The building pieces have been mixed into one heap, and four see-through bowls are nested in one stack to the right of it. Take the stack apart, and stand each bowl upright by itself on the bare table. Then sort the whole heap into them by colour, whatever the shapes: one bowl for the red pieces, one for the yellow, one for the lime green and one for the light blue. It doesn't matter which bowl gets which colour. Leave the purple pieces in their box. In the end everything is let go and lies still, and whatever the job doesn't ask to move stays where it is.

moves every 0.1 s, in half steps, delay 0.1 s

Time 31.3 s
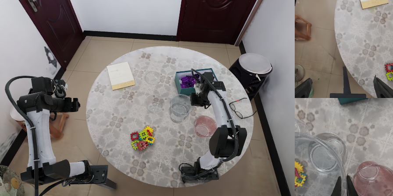C556 R565701371487596525599514498006 L402669350501588547600497505092

R495504429
R495498429
R495502421
R495504415
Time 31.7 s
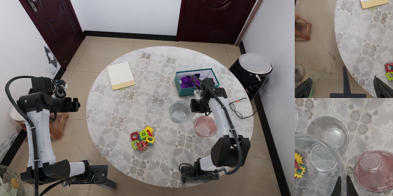C556 R564701360487597522599514497006 L402669350501588547600497505092

R495508415
R495518412
R495524418
R495536424
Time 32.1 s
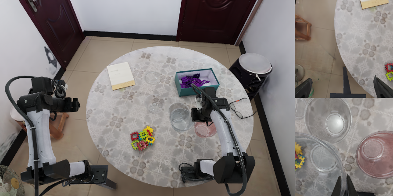C556 R563701346486596523599515498006 L402669350501588547600497505092

R495550424500502500494
R496548439
R498554449
R499564456
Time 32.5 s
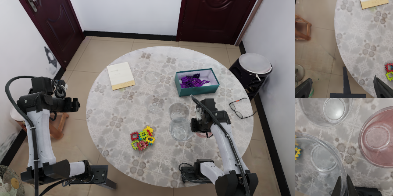C556 R562707336486596523599515498006 L402669350501588547600497505092

R499572450
R500566460
R500558472
R500550477
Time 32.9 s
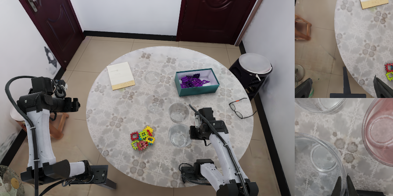C556 R561716330486596524599515498006 L402669350501588547600497505092

R500544480
R502538482
R502534484
R503532486
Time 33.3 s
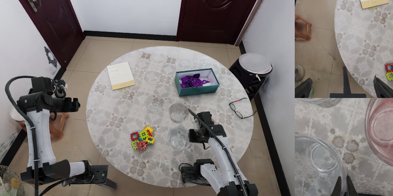C556 R561721328486596523599515497006 L402669350501588547600497505092

R502530487
R502526487
R501522493503502500494
R501520499506502500494
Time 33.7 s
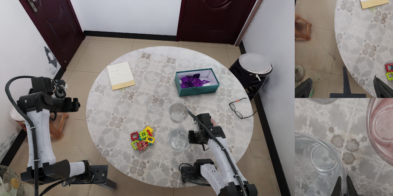C556 R561724327486596524599515497006 L402669350501588547600497505092

R501518496
R501516493
R503516492
R501516493
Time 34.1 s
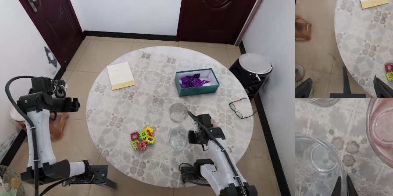C556 R561724328486596526599515497006 L402669350501588547600497505092

R501516493
R503516492
R501512493
R501506496
hold
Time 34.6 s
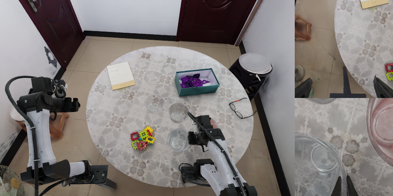C556 R561726327486596526599515497006 L402669350501588547600497505092

hold
hold
hold
R500488508503500500524
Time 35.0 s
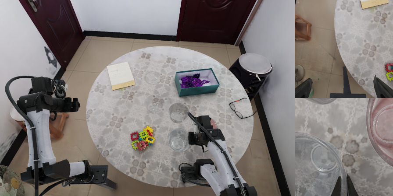C556 R561726327486596526599515497006 L402669350501588547600497505092

R498472516507500499524
R498446516504500499517
R498418516500500500500
R472424520503488500500
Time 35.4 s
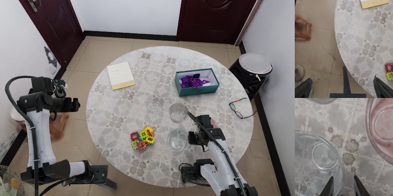C556 R561723327487596525599514497029 L402669350501588547600497505092

R443446522507474499500
R424468516504466496500
R424474516504468496500
R422474521507470496537
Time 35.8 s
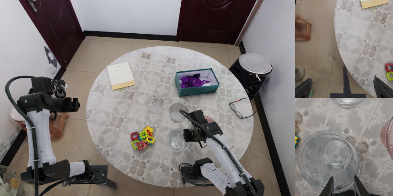C556 R552717328484596522598513514029 L402669350501588547600497505092

R421476522510472496537
R419478523510470496517
R421482522509470497500
R418484522509468497500
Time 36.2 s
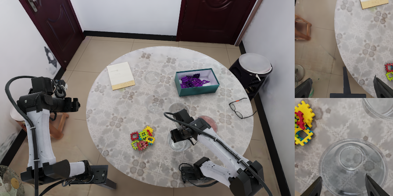C556 R539717329483596520594509534065 L402669350501588547600497505092

R416484521509468497500
R416488521509466497500
R416490521509464497500
R414494521509460497500
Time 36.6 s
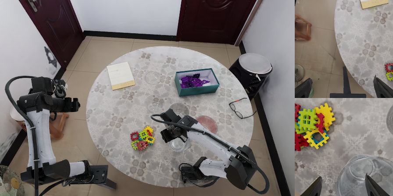C556 R526718331482597518586506551065 L402669350501588547600497505092

R414496521509460497500
R414500518509458497500
R414502518509458497500
R439496515507470499500
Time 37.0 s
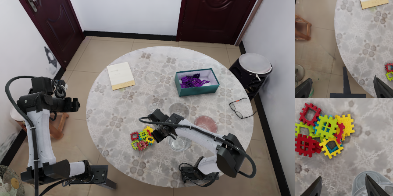C556 R513720332481597516574504567065 L402669350501588547600497505092

R445498515506474500500
R445498515507476501500
R439500515507474501500
R457496511506480500500
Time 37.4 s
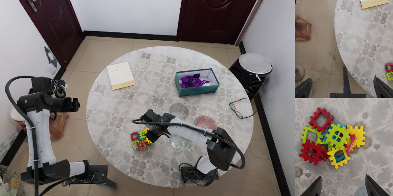C556 R505723333480597515565502576065 L402669350501588547600497505092

R462496510504486501500
R465496510504490501500
R463498508503490503500
R466498508503492503500
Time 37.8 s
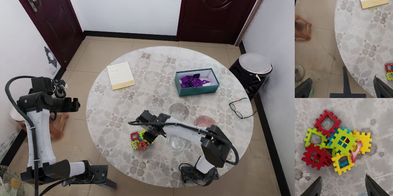C556 R501725333480597514560501580065 L402669350501588547600497505092

R467496510504492504500
R466496508504494504500
R467496507503494503500
R470496507504494501500
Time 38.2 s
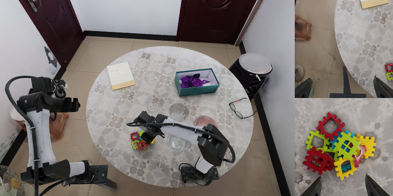C556 R499727333480597514558501582065 L402669350501588547600497505092

R476492510503496503500
R480488511
R480486511
R480488511
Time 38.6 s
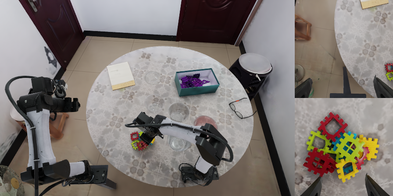C556 R498728332480597513557500582065 L402669350501588547600497505092

R480488511
R487490507
R493494504
hold
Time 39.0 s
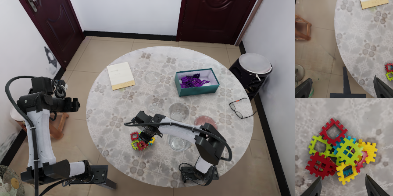C556 R496726334478597515556500583065 L402669350501588547600497505092

hold
hold
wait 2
R494500486497514494500
R489502472494528491500
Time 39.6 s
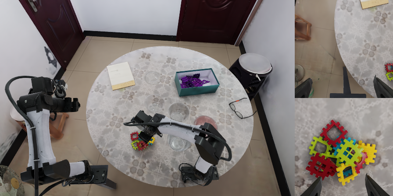C556 R495726334479597514556500583065 L402669350501588547600497505092

R483504463493542490500
R485504465493552490500
R485502467493558490500
R485502470493560490500
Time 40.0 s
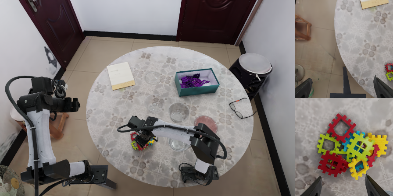C556 R492727327488598512567499574065 L402669350501588547600497505092

R485504470496560490500
R485508467496560490500
R496526479497546494500
R506540492500532497500
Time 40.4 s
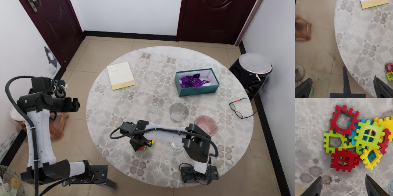C556 R489727320497599510583497556065 L402669350501588547600497505092

R521546499500520497500
R530552496500512494500
R533550496500508492500
R528540497500506492500
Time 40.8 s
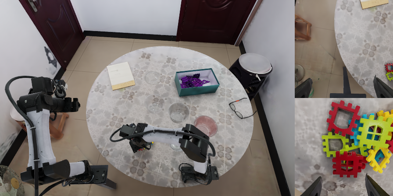C556 R488732320496599511588498548065 L402669350501588547600497505092

R527534499501506493500
R520532500501506493500
R514528503501504493500
R510528504501504493500
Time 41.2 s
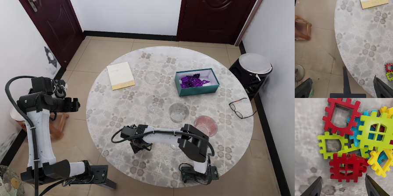C556 R489735320497599511588498548065 L402669350501588547600497505092

R506526506500504494500
R508518506501504496500
R507512504
R506506506
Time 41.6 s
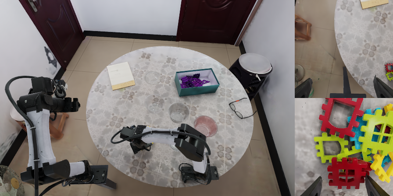C556 R489738320499599510588496548065 L402669350501588547600497505092

R508506506
R508506506
R508506506
R508506503
R508506503
R508506500
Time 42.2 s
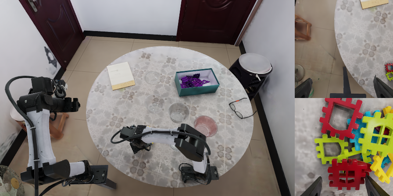C556 R489738320498599511588496547065 L402669350501588547600497505092

R509506497
R506506497
R504504499
hold
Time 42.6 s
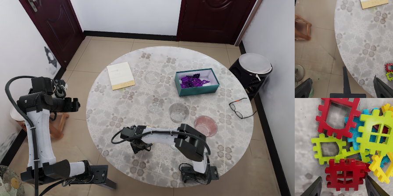C556 R490739320499599511588495546065 L402669350501588547600497505092

hold
hold
hold
R500500500500500500472
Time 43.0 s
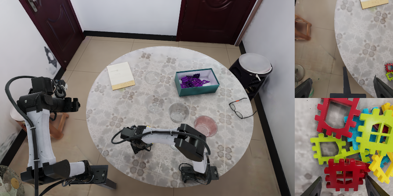C556 R490739320500599511588495546065 L402669350501588547600497505092

R500500500500500500472
R500500500500500500486
R500500500500500500488
R500500500500500500488
R500500500500500500488
R486474506501500507490
R473448510504500513490
R472418508506500514490
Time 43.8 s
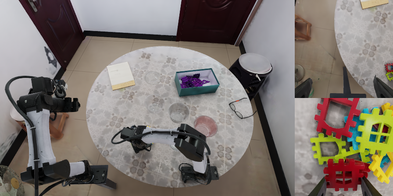C556 R490739320500599511588495546050 L402669350501588547600497505092

R470390507506500517490
R504400507504496513490
R534418509503492511490
R559440506500486506490
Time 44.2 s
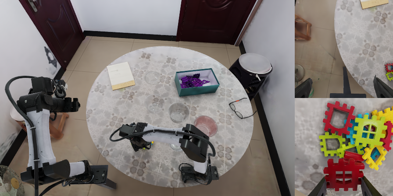C556 R490729320498599512588496547050 L402669350501588547600497505092

R558462505499488501490
R561464502497482500490
R566458502496474501490
R569452505497472503490
